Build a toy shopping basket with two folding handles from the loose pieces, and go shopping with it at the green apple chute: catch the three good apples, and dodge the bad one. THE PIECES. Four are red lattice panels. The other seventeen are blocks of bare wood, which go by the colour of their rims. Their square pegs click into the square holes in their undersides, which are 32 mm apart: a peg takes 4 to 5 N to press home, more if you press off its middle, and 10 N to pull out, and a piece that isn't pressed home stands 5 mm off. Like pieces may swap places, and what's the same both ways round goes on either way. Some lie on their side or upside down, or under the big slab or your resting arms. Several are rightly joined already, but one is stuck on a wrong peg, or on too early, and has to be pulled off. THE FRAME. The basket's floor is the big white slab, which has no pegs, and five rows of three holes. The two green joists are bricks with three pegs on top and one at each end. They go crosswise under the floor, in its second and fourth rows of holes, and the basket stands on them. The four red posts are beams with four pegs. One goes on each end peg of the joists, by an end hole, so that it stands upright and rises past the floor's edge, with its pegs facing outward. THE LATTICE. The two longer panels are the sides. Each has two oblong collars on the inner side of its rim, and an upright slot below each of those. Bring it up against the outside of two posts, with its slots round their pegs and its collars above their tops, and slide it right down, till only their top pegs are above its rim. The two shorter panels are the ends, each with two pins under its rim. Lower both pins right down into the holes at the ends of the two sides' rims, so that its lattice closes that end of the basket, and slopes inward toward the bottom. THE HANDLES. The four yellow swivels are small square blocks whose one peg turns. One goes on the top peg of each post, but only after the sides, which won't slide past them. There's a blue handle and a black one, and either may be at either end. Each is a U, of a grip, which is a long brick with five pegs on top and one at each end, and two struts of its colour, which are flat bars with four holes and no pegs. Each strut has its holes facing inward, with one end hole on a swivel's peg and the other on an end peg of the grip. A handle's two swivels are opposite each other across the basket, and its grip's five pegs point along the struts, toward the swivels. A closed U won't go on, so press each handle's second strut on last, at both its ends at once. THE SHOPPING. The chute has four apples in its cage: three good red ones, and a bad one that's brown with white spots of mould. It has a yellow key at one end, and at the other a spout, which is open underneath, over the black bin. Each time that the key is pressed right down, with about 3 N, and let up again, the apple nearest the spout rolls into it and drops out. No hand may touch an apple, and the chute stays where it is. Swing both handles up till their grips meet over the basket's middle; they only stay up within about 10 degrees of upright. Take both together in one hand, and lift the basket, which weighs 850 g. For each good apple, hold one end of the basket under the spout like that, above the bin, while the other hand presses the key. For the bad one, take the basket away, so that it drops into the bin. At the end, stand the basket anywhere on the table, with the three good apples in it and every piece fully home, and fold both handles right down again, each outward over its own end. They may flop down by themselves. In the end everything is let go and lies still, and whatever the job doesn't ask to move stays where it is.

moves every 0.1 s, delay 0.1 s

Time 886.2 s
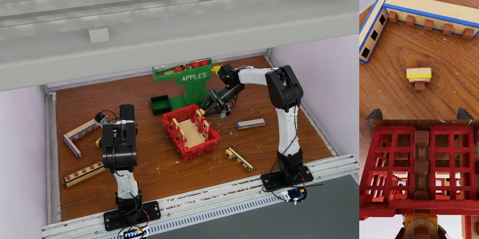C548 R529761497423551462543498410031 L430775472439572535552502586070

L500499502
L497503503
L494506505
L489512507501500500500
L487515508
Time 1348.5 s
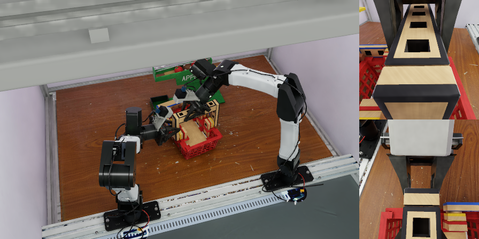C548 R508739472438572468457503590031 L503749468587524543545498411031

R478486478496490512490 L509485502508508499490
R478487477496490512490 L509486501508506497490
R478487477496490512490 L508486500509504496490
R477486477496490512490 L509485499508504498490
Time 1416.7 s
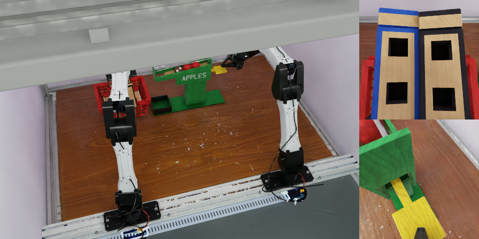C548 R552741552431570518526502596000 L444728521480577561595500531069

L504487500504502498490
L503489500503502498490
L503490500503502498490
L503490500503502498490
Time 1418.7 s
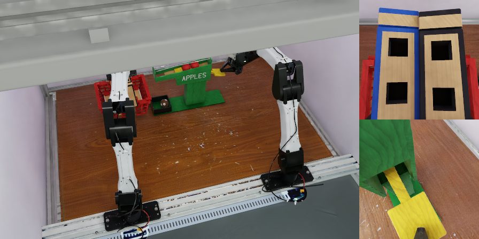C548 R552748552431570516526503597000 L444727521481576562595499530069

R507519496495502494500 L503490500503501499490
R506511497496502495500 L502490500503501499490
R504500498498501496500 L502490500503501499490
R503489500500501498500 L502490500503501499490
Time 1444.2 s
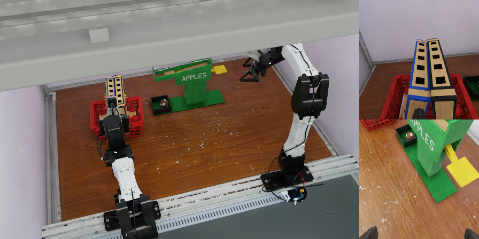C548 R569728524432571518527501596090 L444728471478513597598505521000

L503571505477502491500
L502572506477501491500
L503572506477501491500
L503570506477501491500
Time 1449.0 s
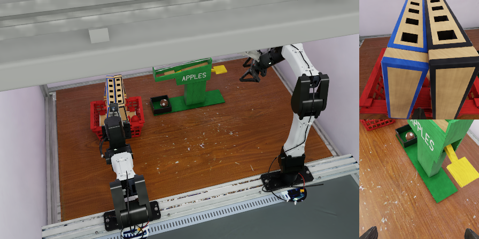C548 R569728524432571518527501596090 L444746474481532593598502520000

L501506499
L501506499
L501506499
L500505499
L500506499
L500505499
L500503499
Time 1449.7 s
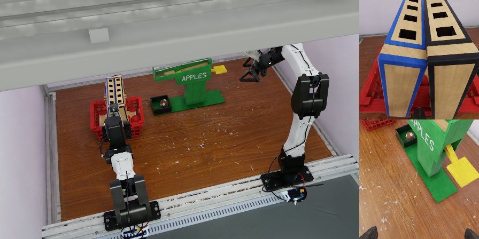C548 R569728524432571518527501596090 L444747474481533593598502519000

L500503499
L500503499
L500503499
L500503499
L501506500499501498500
L503510501500502497500
L501511506500501497500
L500508511
L499500511
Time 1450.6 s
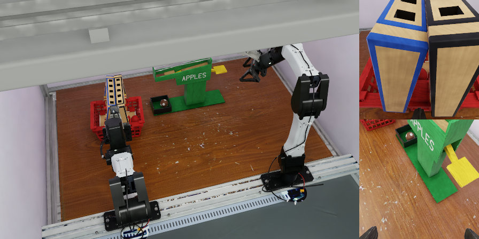C548 R569728524432571518527501596090 L444751475482536591598500519000

L499495512504501500500
L498492512505501501500
L498493512504501501500
L499492511504501501500
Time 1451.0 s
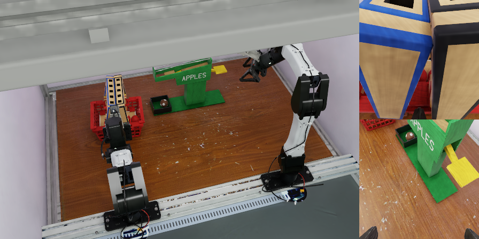C548 R569728524432571518527501596090 L444754477482537591598499519000

L499490511505501501500
L499489512505501501500
L498490513504500501500
L499488511504500501500
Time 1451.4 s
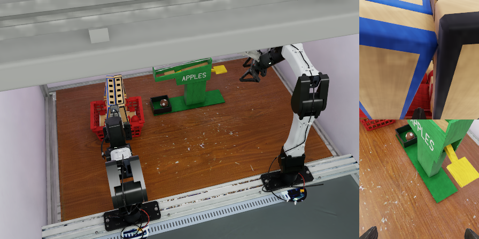C548 R569728524432571518527501596090 L443756479483537591598499519000

L499486509505500501500
L498484507505500501500
L498484506505500501500
L498485506504500501500
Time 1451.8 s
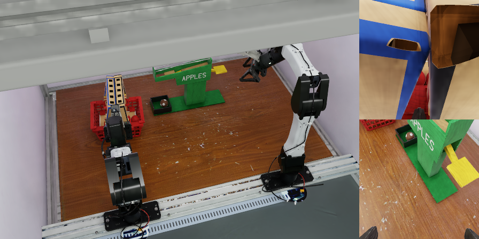C548 R569728524432571518527501596090 L444756480484537591598499518000

L498486506504500501500
L498485506504500501500
L498486506504500501500
L498486506504500501500
L498486506504500501500
L498486506504500501500
L498486506504500501500
L498488505504500501500
L499492503
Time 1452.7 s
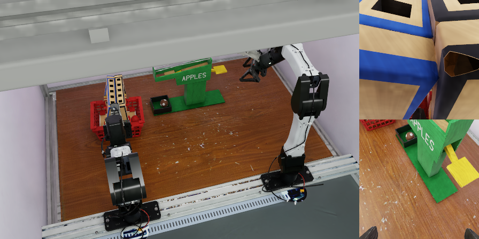C548 R569728524432571518527501596090 L444754481483535592598499518000

L499496502
L499496501
L499496501
L499497501
L499497501
L499496501
L499496501
L499496501
L499497501
L499496501
L499496501
L499494502502501500514
L498491502502502500512
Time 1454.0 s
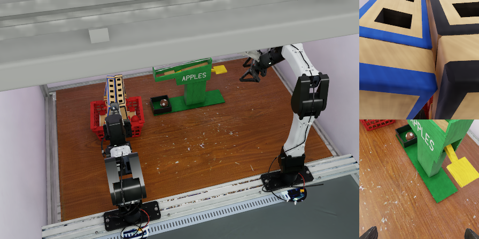C548 R569728524432571518527501596090 L444753481483535592598499518001

L498492502502502500521
L499495501501501500512
L498499499500500501507
hold
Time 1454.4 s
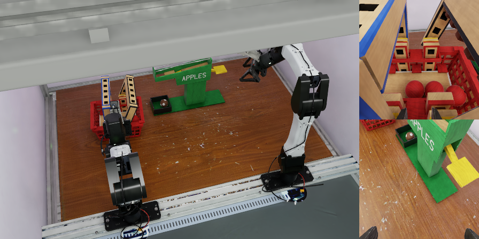C548 R569728524432571518527501596090 L444751482485533593599498517023

hold
hold
L499500499500500500512
L499500499500500500513
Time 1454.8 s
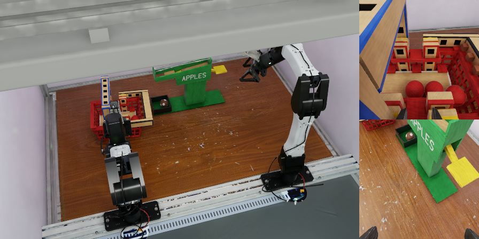C548 R569728524432571518527501596090 L444751482485533593599498517026

L499500499500500500507
hold
hold
hold
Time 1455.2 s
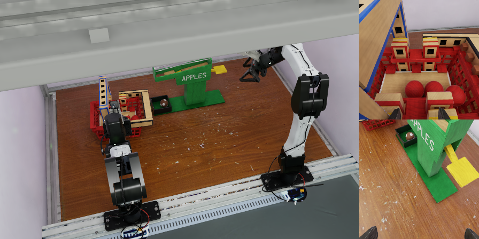C548 R569728524432571518527501596090 L444751482485533593599498517035

L499500499500500500513
L499500499500500500513
L499500499500500500507
hold
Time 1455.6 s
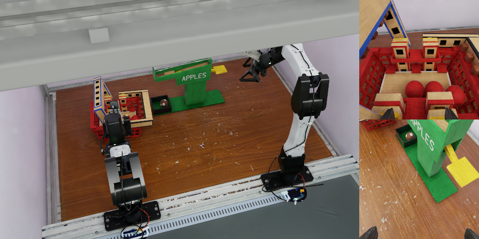C548 R569728524432571518527501596090 L444751482485533593599498517047

hold
hold
L501500499499500501512
L501500499499500501512
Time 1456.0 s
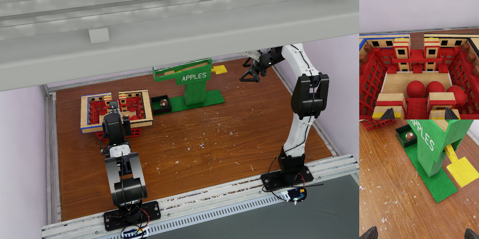C548 R569728524432571518527501596090 L443751482485533593599498517050

L501501500499500500507
L501503500
L501503500
L501503500
L501503500
L501504500
L501503500
L501503500
L501503500
L500503500
L501501492
L503498485
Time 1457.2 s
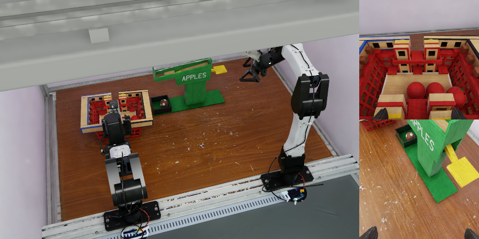C548 R569728524432571518527501596090 L443750482485532593599498517059

L505490475
L506489468
L506488469494501499500
L507487474492501498500
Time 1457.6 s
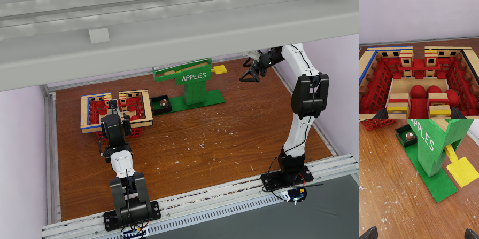C548 R569728524432571518527501596090 L444741475483526595598499518059

L506488481491502497500
L505492484491502497500
L504504489491501497500
L504512494492501497500
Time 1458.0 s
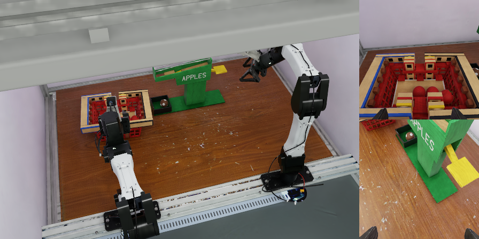C548 R569728524432571518527501596090 L445731469483526595598499518059

L504515497493501498500
L503513498494501498500
L502509499496501499500
L501507500497501499500
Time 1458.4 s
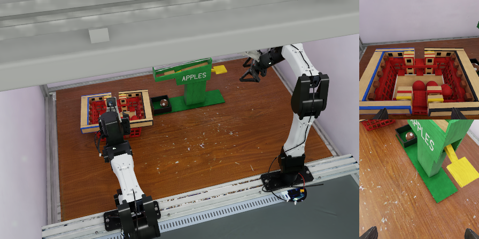C548 R569728524432571518527501596090 L445732468483530594598499518059

L502506500
L502506500
L502506500
L502506500
L502506500
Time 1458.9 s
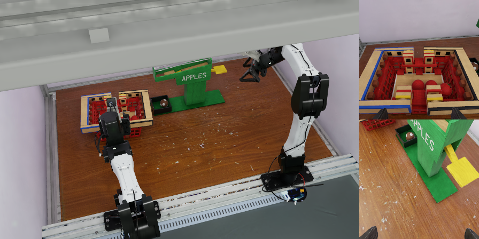C548 R569728524432571518527501596090 L445733468484530594598499517059

L502506500
L502506500
L502506500
L502506500
L501505500
L501505500
L501503501
L501502501
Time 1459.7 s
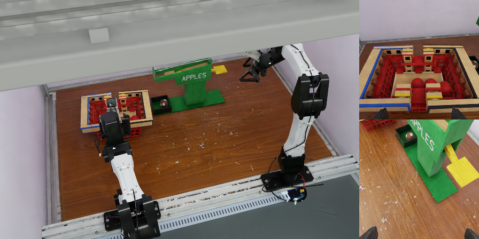C548 R569728524432571518527501596090 L446733468484531594599499517059

L500502501
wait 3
L501501502497501502519
L500501504495502503519
L499500506491503506509
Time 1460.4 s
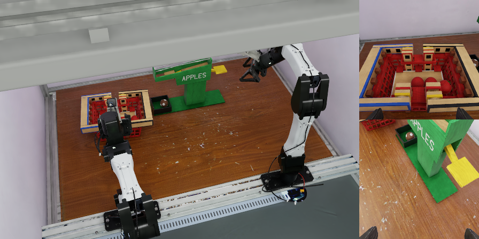C548 R569728524432571518527501596090 L445734468485533593599499516073

L499499508488505509500
L500501509485507512500
L500504509483508513500
L501507508481510514500
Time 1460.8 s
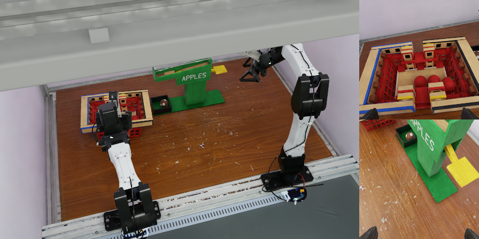C548 R569728524432571518527501596090 L445733472487542590599509511077

L500508507480510515500
L501510506480511515500
L501509504480512515500
L501511503480512514500
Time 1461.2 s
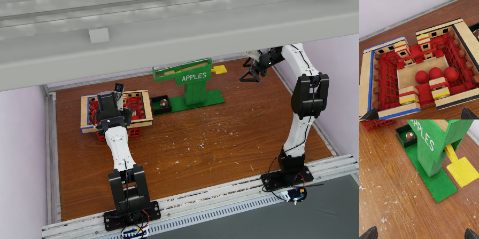C548 R569728524432571518527501596090 L445734476491557582597522496077

L501512503479513514500
L502513502479514513500
L502513501480515513500
L502513500480515512500
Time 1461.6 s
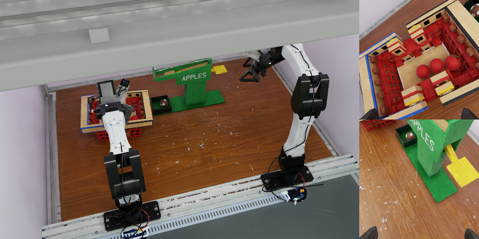C548 R569728524432571518527501596090 L445735480493569572592532478077

L502514499480516512500
L503514499480516511500
L503514498480517511500
L504515497480518510500
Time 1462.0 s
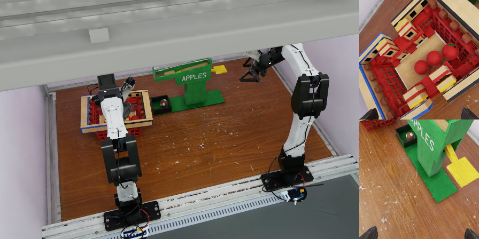C548 R569728524432571518527501596090 L446737483496580560583536458077

L504515496479518509500
L504515495479518509500
L505515494479519508500
L505516492479519508500
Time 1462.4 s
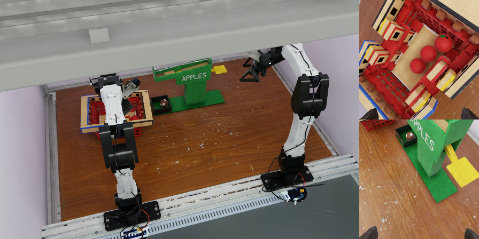C548 R569728524432571518527501596090 L447739485498588547570535438077

L505516491479520507500
L505517490479520506500
L506516489479521505500
L506516488479521505500
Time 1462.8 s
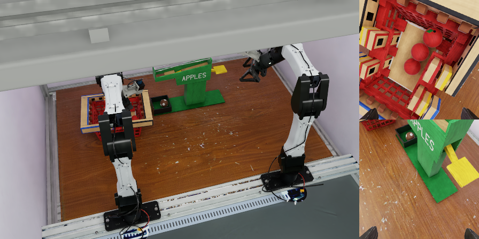C548 R569728524432571518527501596090 L447742487500594533554528421077

L507516487479521504500
L505513486483515503500
L505513485483515502500
L505512485482515502500
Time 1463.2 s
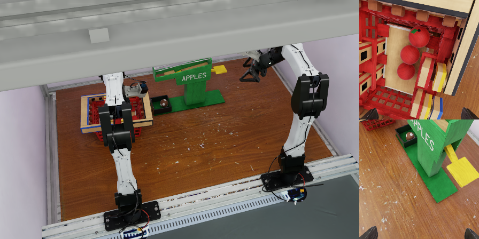C548 R569728524432571518527501596090 L448745487501598520538518409077

L505511487483515502500
L506513486483514502500
L505511483485512501500
L504509484486510501500
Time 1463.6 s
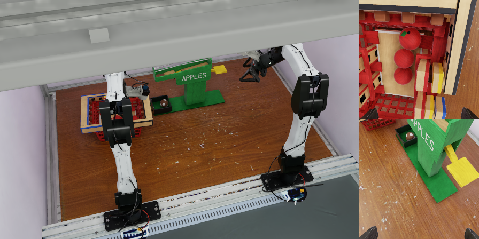C548 R569728524432571518527501596090 L449747488501599511525511404077

L503507485489507501500
L503506486490504500500
L503506486491502500500
L503506488492501500500
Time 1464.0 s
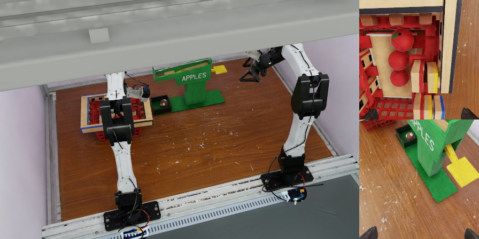C548 R569728524432571518527501596090 L449747487501600507518507402077

L503506488492501500500
L502506489493501500500
L503506489493501500500
L503506489493501500500
L503506489493500500500
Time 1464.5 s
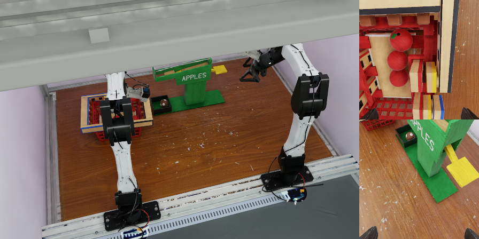C548 R569728524432571518527501596090 L449747487501600507518506402077

L502506489493500500500
L502506489493500500500
L503506489493500500500
L503507489493500500500
L502506489493500500500
L502506489493500500500
L503506489493500500500
L503506489493500500500
L502506489493500500500
L503506489493500500500
L503506489493500500500
L502506489493500500500
L502506489493500500500
L503506489493500500500
L503506489493500500500
L503506489493500500500
L503511489493500501508
L503515489492500501508
L503519489493500501505
L502521491494499501500
L501522493495499501500
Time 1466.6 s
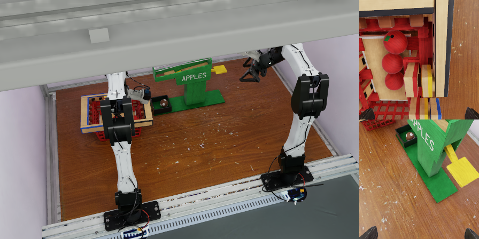C548 R569728524432571518527501596090 L450750485501600503517503401085

L501519495497499501500
L501519495497499501500
L501518495
L501516495
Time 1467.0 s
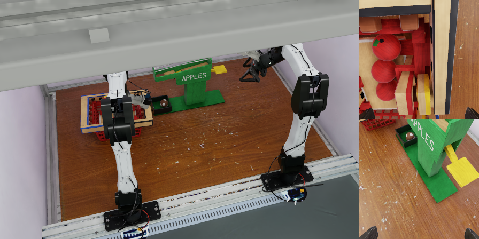C548 R569728524432571518527501596090 L450756485501600501517501401085

L501515495
L501512495
L501511495
L501510495
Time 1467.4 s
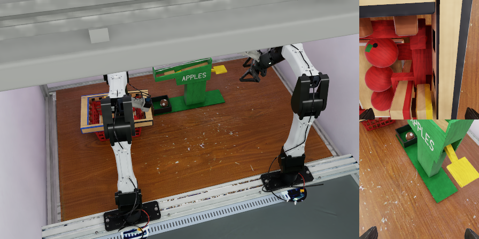C548 R569728524432571518527501596090 L450760485501600501517501401085

L501509494
L501509493
L501509493
L501507492
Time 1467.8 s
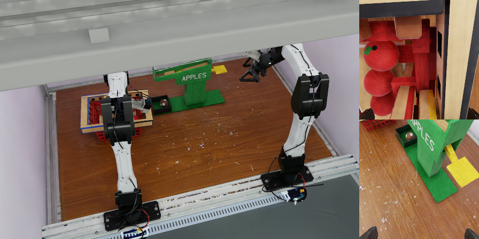C548 R569728524432571518527501596090 L450762486500600502517502401085

L501504492
L501503493
L501503492498498501500
L501503492497498501500
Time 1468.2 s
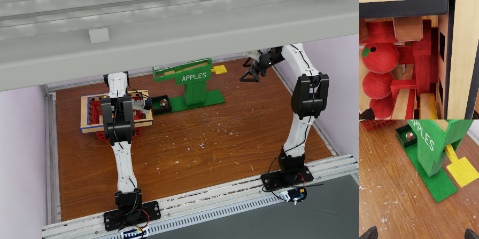C548 R569728524432571518527501596090 L450763486500600502517502401085

L502503491497499501500
L502501491
L502501491
L501501491
L501501491497499500500
L501501491497499500500
L501501491
L501501491
L501501491497499500500
L501501492
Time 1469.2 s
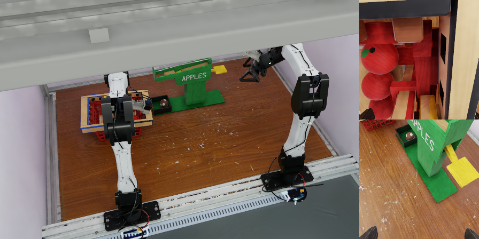C548 R569728524432571518527501596090 L450763486500600502517502401085

L501500493
L501499495
L501499495
L501499495
L501498496
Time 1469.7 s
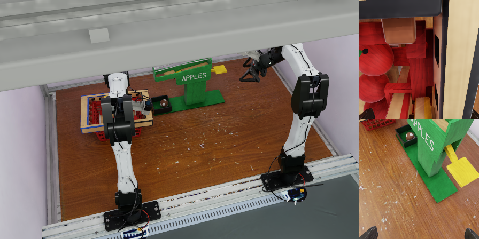C548 R569728524432571518527501596090 L450764485500600500517500402085

L501497497
L501497497
L501497497
L501497497
L500497498
L500497498
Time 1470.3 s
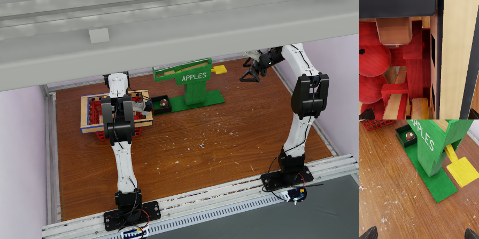C548 R569728524432571518527501596090 L450764484500600499518499402085

L501498498
L501497498500500501494
L501497498500500501494
L500497498500500500488
L500497498500500500488
L500497498501500500488
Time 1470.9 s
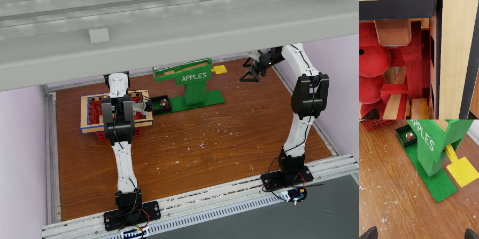C548 R569728524432571518527501596090 L450764484500600499518499402073

L500497498501500500488
L500498499501500500488
L500497500501500500488
L500497500501500500488
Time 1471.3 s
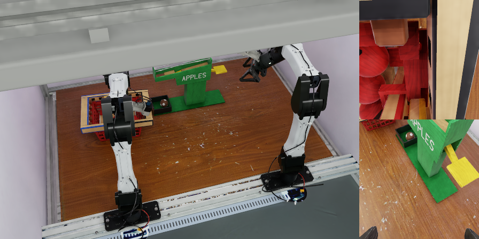C548 R569728524432571518527501596090 L450764484500600499518499402055

L500497499500500500488
L500497497500500500488
L501497496499500500488
L501497496499500500494
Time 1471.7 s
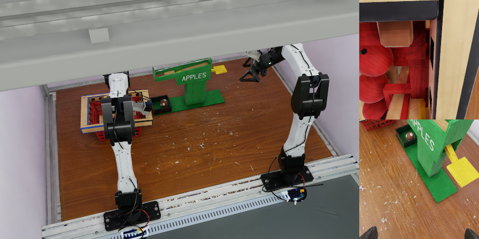C548 R569728524432571518527501596090 L450764485499600500518500402047

L501497496499500500494
L501497496499500500494
L501497496499500500504
L501497496
L501497496
L501498497
L501498497
L501498497
L501498497
L501498497
L501498497
L501498497
L500498497
L500498497
L500498498
L500498497
L500498498500500500537
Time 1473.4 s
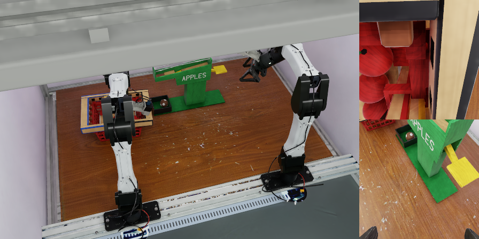C548 R569728524432571518527501596090 L450764484499600500518500402047

L500498497500500499537
L499499501501500500522
L498503507
L498506510
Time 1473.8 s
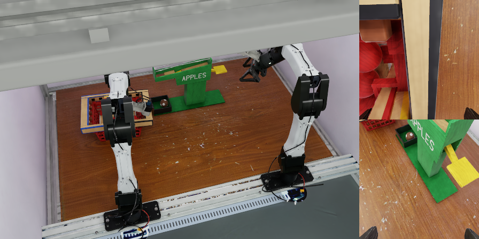C548 R569728524432571518527501596090 L451762481500600497518497402083

L497507512503500500500
L497507513504500500500
L497506513504500500500
L497501513504500500500
L497495513504500500500
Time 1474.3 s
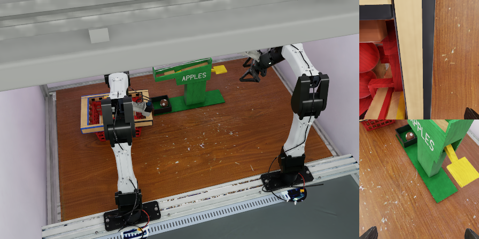C548 R569728524432571518527501596090 L451762480500600496518496402083

L497484514504500500500
L497476515505500500500
L499468510509500501500
L502465504512500502500
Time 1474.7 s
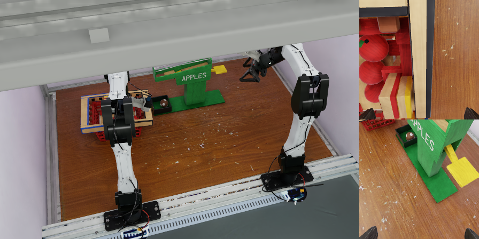C548 R569728524432571518527501596090 L451754482499600499518499402083

L504464499516500502500
L505462500520500503500
L505468500521499503500
L504475504521499503500
